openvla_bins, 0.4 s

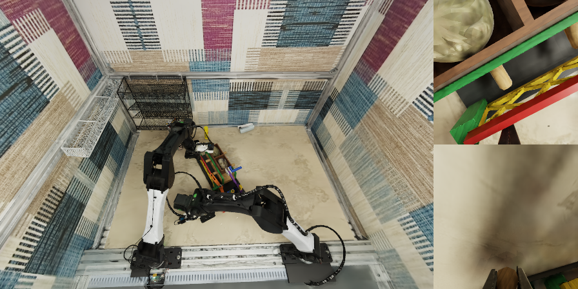R -47 301 863, 10 33 94, -44 -83 34, 19. L -97 73 985, 34 62 71, -5 77 -64, 0. Camera 889, 0 -63 -78

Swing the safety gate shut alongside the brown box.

128 128 128 128 128 128 43 116 132 124 128 129 129 0
